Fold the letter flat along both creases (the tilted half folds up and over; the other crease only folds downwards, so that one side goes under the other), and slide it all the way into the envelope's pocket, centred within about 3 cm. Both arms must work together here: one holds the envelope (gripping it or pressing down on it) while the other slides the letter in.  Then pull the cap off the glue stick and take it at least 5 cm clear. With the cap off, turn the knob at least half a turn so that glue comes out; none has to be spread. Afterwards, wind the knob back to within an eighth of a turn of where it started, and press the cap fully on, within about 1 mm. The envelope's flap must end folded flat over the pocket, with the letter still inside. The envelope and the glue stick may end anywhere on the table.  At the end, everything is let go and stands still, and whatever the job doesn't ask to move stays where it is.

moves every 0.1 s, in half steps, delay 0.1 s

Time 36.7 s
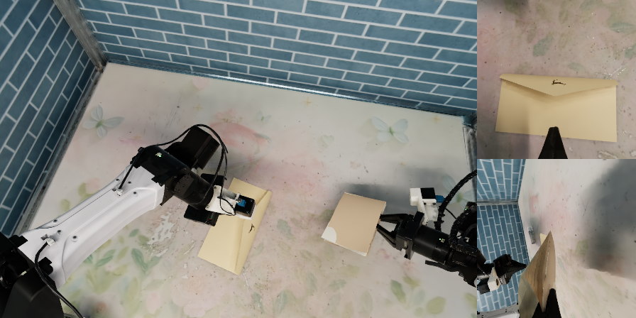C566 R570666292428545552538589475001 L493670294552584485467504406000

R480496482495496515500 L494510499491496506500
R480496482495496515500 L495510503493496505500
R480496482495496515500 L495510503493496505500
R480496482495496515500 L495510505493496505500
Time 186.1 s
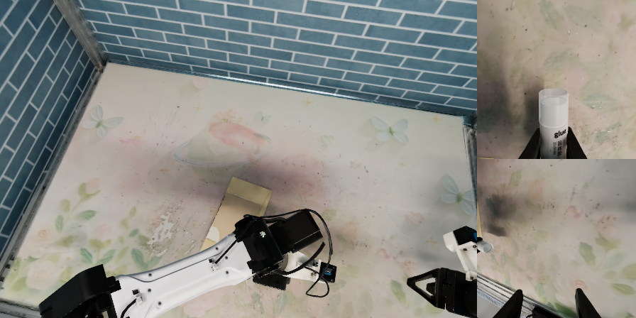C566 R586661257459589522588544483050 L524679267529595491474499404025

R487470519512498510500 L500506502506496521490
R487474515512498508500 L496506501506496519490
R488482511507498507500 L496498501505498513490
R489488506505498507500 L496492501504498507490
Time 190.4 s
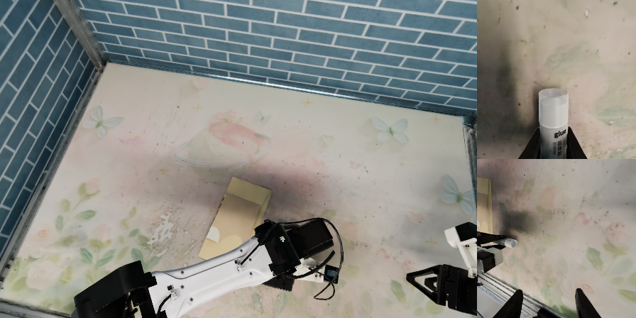C566 R584658260455586526586549486050 L525688267520598495476500403025

R500496500 L491518498
R500496502 L491518498
R500496500 L491518498
R500496500 L491518498
R500496500 L491518498
R500496502 L491518496
R500496500 L489516496
R500496500 L487516496
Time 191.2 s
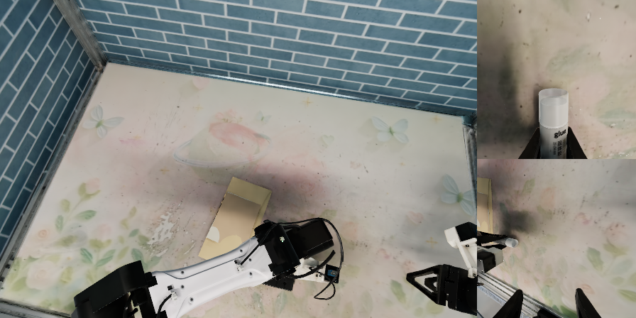C566 R584658260455586526586549486050 L525688267521598495476501403025

R500496500 L487516495
R500496500 L487516495
L487516495497500505490
L487516495497500507490
L487516495497500507490
L487514495497500507532
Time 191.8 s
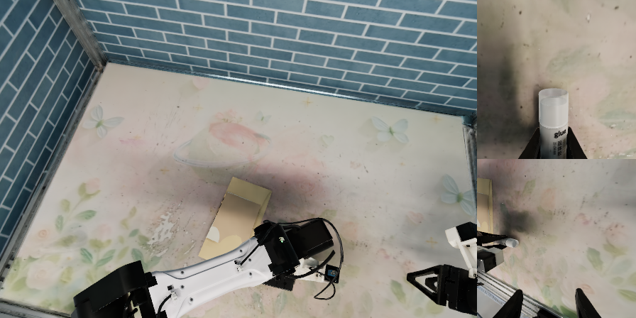C566 R584657260456586527586549486050 L525688267521598495476501403025

L487516495497500507532
L487512496497500505521
L494502499
L492504500
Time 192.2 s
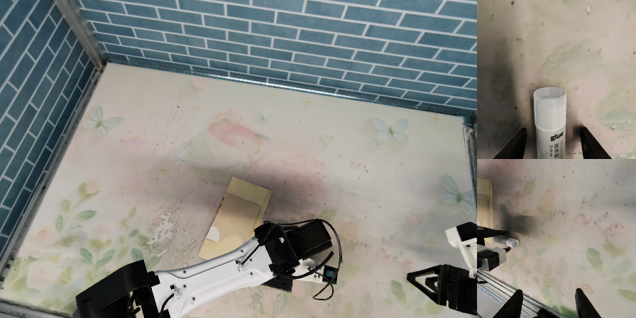C566 R584657260456586527586549486050 L525690267520598495476500403055

L493504497
L487474498
L482444500
L476416501
L474388503
L482364510503502495500
L482354514504502491500
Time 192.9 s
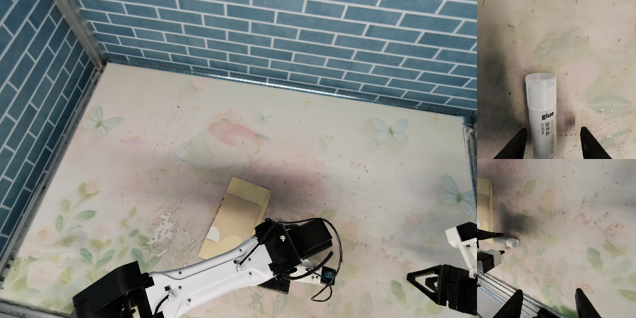C566 R584657260456586527586549486050 L521685266515599493476496403055

L484388509503502493500
L480426504
L484456501
L490464502
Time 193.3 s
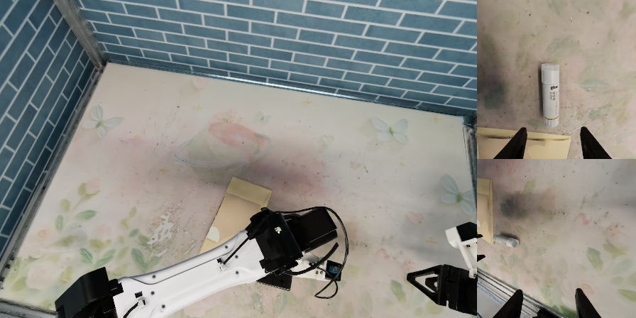C566 R584657260456586527586549486050 L520673267516599493476497403055

L495464505503502493500
L499462506503502493500
L499464506503502493500
L499462506503502493500
L499462506503502493500
L501462506502500491500
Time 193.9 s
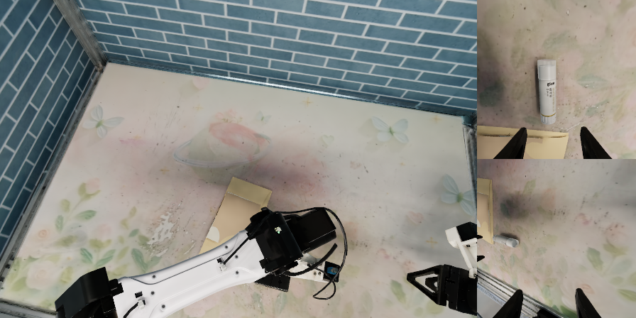C566 R584657260456586527586549486050 L519673267515599493476497403055

L502462508502500491500
L502462508502500491500
L502462508502500491500
L502462508502502491500
L502462508502500491500
L503464505502502491500
L503464505502502491500
L505464503502502491500
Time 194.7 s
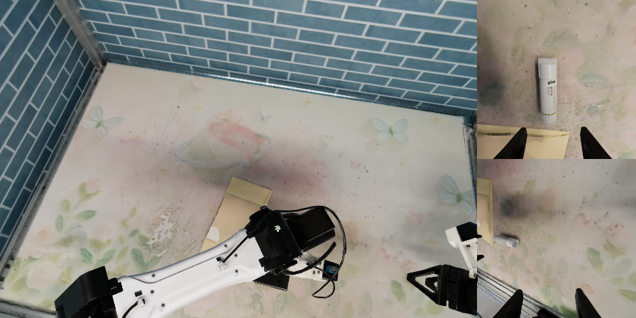C566 R584657260456586527586549486050 L519673267515599493476497403055

L505464503502502491500
L505464503502502491500
L505464503502502491500
L505464503502502491500
L503466504502500491500
L502478502
L500492500
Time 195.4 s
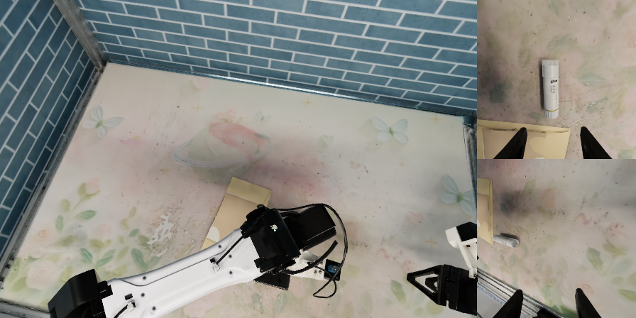C566 R584657260456586527586549486050 L520669268518598494475499403055

hold
L500506498
L500506498
L500506498
L500506498
L500506498
L500506498
L500506500
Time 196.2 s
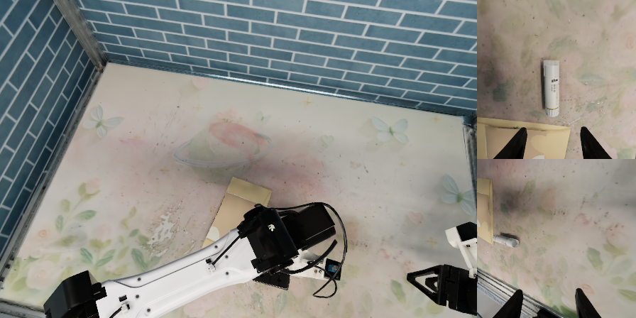C566 R584657260456586527586549486050 L520668268519598494475499403055

L500506500
L500506500
L500506500
L500506500
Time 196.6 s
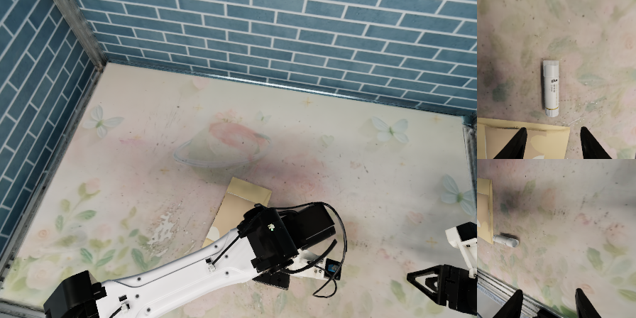C566 R584657260456586527586549486050 L520668268519598494475499403055

L500506500
